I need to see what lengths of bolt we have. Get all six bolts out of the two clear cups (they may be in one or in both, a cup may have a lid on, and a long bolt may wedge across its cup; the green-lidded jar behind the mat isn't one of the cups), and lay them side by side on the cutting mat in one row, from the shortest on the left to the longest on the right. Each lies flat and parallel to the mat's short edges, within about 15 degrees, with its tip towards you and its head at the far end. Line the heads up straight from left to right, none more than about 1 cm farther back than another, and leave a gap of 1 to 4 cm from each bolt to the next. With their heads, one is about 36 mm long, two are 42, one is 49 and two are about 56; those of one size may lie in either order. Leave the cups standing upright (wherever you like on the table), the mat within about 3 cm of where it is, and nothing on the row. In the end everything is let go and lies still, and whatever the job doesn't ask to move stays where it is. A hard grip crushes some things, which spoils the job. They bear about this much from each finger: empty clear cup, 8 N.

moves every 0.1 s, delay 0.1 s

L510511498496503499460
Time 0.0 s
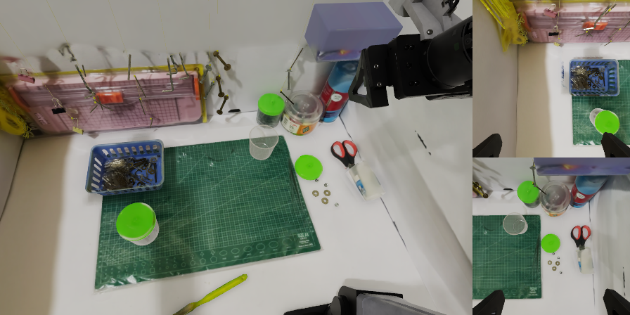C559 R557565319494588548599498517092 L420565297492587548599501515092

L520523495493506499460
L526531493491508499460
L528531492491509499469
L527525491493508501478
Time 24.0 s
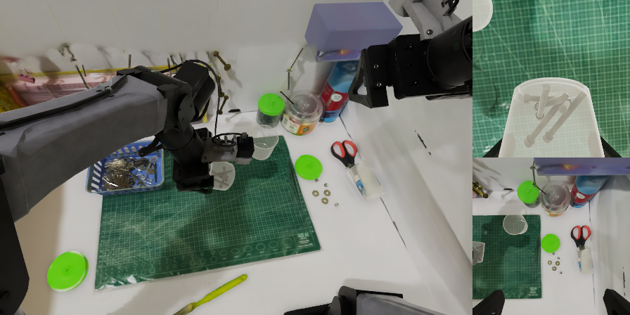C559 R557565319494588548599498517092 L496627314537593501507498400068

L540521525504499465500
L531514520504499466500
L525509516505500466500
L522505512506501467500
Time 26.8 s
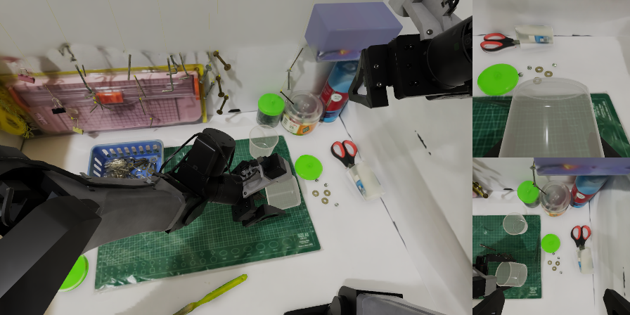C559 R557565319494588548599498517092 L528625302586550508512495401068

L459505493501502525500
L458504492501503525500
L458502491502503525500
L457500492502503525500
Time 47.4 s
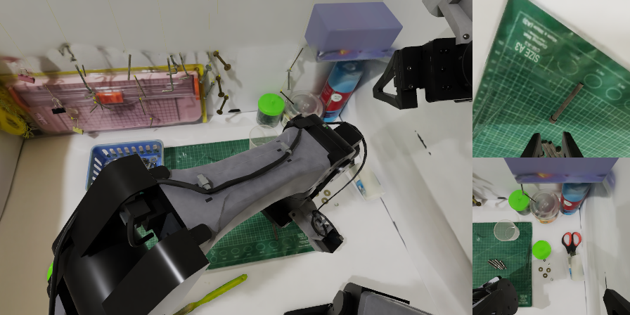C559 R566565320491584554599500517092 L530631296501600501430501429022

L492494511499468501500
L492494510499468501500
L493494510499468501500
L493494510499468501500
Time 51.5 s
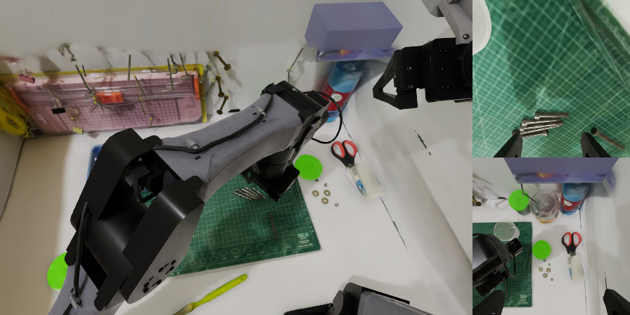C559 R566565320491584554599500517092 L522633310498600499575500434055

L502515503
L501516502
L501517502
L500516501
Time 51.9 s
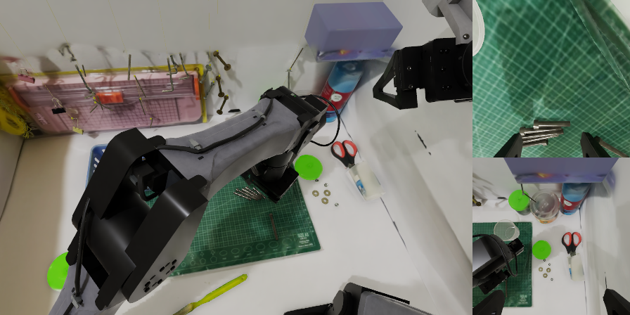C559 R566565320491584554599500517092 L523635310499600499575500434055

L501513502
L500510501
L500509501
L500508501
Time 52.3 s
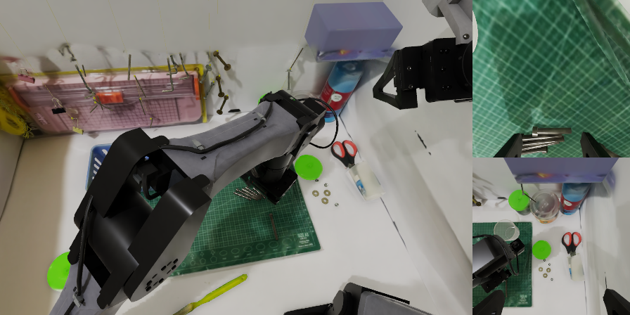C559 R566565320491584554599500517092 L523637310499600499575500434055

L500508501
L500506501
L500504501
L500502501
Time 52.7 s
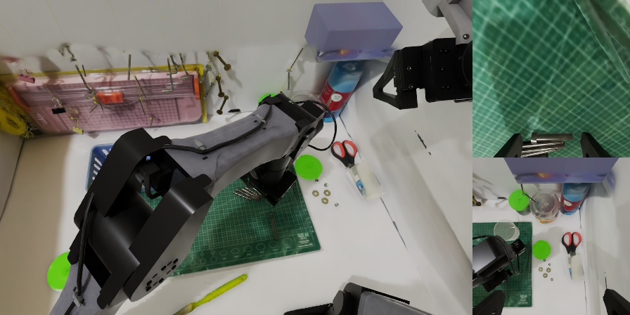C559 R566565320491584554599500517092 L523638310499600500574500433055

hold
hold
hold
hold
L500501499500500500470
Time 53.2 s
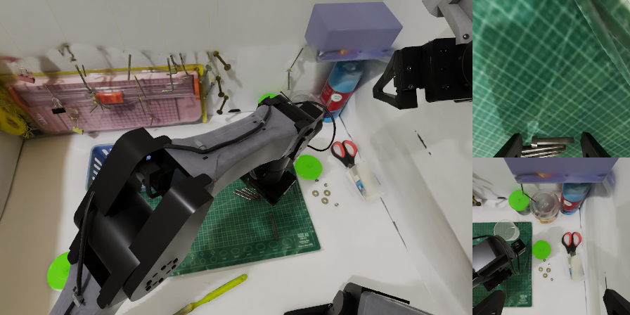C559 R566565320491584554599500517092 L523639310499600500574500433055

L500503500500500500470
L500503500500500500483
L500503499500500500490
L500503499500500500490
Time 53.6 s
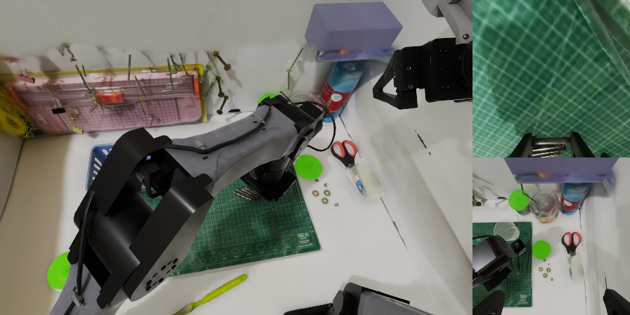C559 R566565320491584554599500517092 L523639310500600500574500433036

L500503499500500501490
L499503499
L500503499
L500503499
L500503499
L500502499
L500502499
L500502499
L500502499
L500502500
L500498501
L501493502
L501482501
L502470501
L501471501
L499473500
L497480498
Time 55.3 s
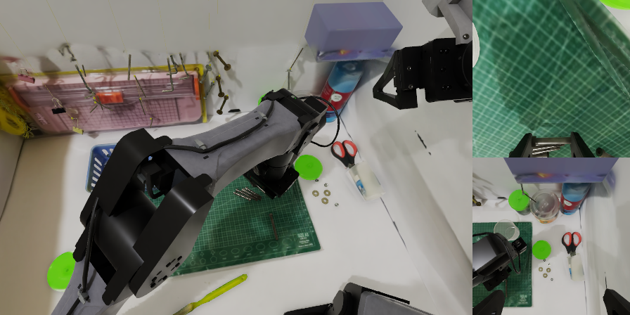C559 R566565320491584554599500517092 L524636311500600500574500433036

L497483497
L498483498
L499483499
L500484500
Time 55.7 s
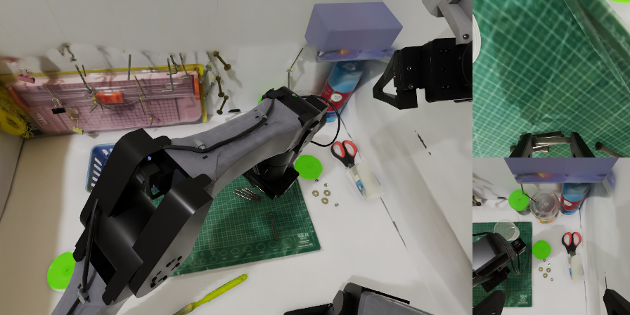C559 R566565320491584554599500517092 L523635311498600499574500433036

L500486500
L500490500
L500493500
L500493501
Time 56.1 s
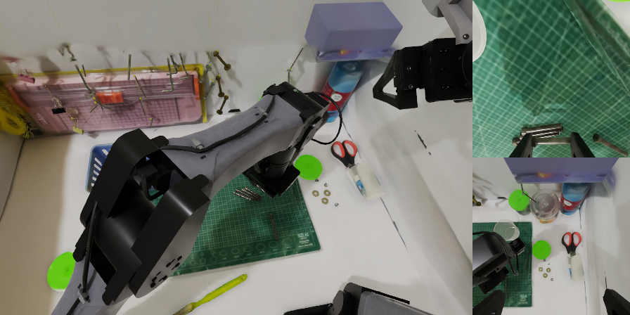C559 R566565320491584554599500517092 L523634310498600498574500433036

L501493502
L501493502
L501493501
L502494501
L501494501
L501496501
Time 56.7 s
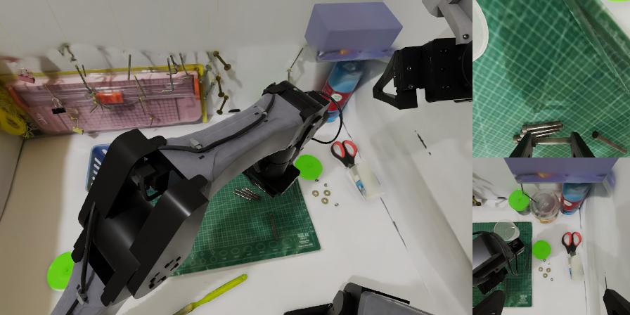C559 R566565320491584554599500517092 L523632311499600499574500433036

hold
hold
L500502501
L500502501
L500502501
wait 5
L491503491500507500490
L482504481500515500490
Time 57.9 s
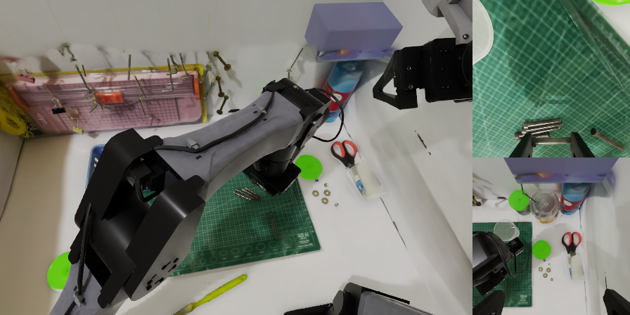C559 R566565320491584554599500517092 L523632311499600499574500433036

L474503473500522500490
L475499474501525497490
L478499478503527496490
L478502477502529496490
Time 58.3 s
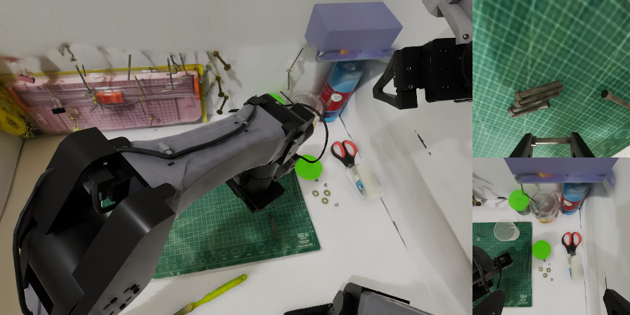C559 R566565320491584554599500517092 L512632300497600497559500419036

L487504485502522497490
L488505487502520497490
L489505487502519497490
L485506483501519498490
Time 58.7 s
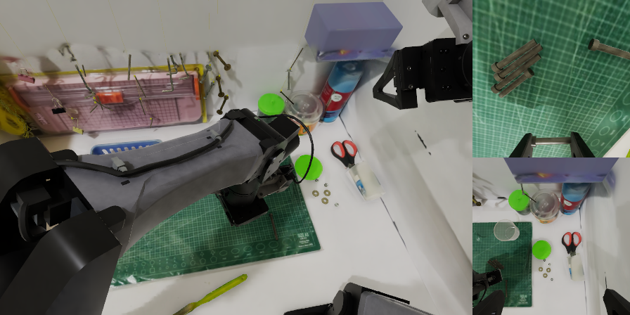C559 R566565320491584554599500517092 L506632294498600498542500409036

L491503489501514498490
L494503492501512498490
L495505492500511498490
L492506489500510499490
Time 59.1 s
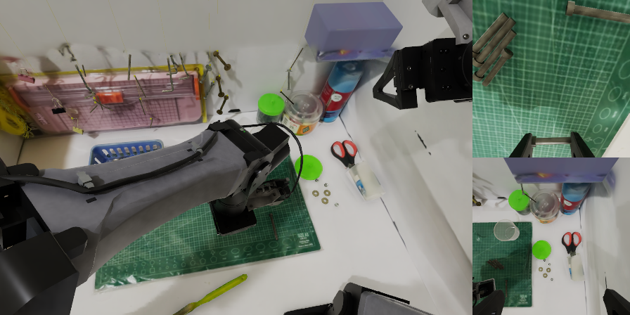C559 R566565320491584554599500517092 L503632291499600499531500405036

L492505489500510499490
L494503491500509499490
L495503492500508499490
L494504491500508499490
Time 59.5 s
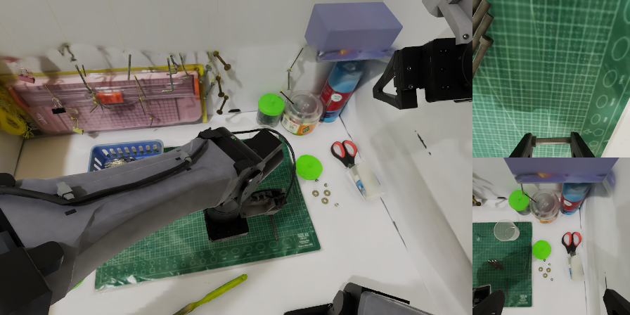C559 R566565320491584554599500517092 L501632289499600500524500403036

L494505491499507499490
L496505493499506500490
L499504495500504499490
L499504496
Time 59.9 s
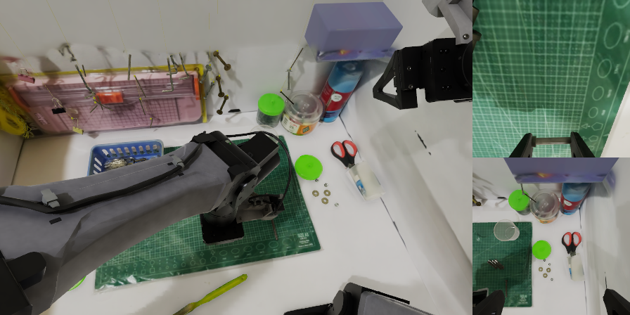C559 R566565320491584554599500517092 L500632288499600500520500402036

L499504496
L499504496
L500504496
L500502497
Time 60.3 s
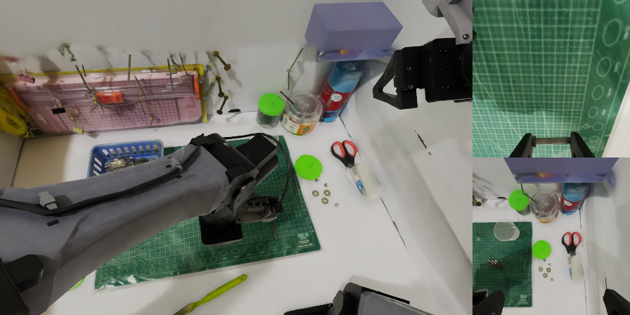C559 R566565320491584554599500517092 L499633287499600500518500402036

L501501498
L501500499
hold
hold
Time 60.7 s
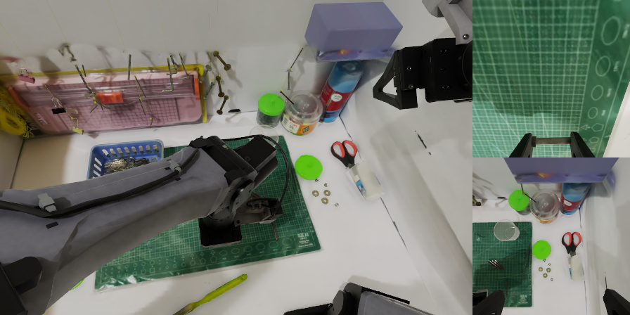C559 R566565320491584554599500517092 L499634287500600500517500402036

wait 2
L500504499
L500508499
L500510499
L501511500
L501512501
L501513501
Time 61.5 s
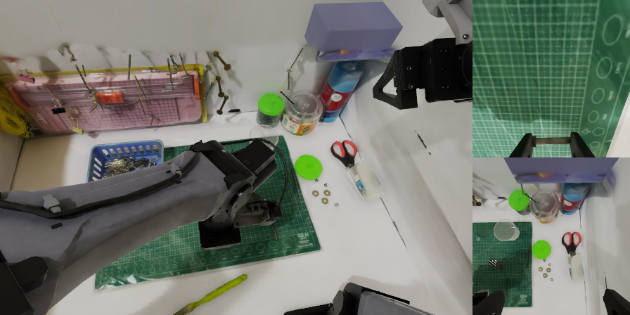C559 R566565320491584554599500517092 L499635287500600501517501401036

L500513500
L500512500
L500510500
L500509499498500502490
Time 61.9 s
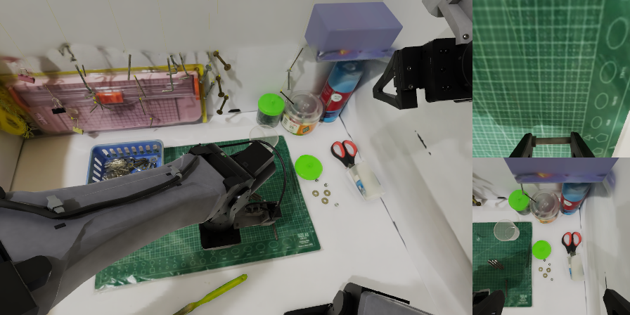C559 R566565320491584554599500517092 L500636287501600502517502401036

L499509499498500502490
L499509499497500502490
L499509499498500502490
L499508499
